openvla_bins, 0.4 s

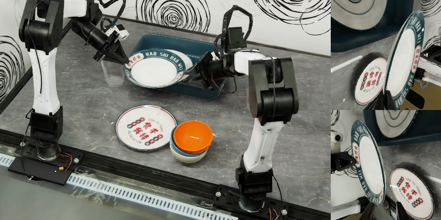R 76 -103 1415, -72 14 68, 50 79 36, 27. L -130 -159 1496, 77 60 21, 55 -45 -70, 4. Camera 1089, 0 -71 -70

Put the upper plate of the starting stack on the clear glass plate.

119 129 136 127 127 129 80 128 128 128 128 128 128 0
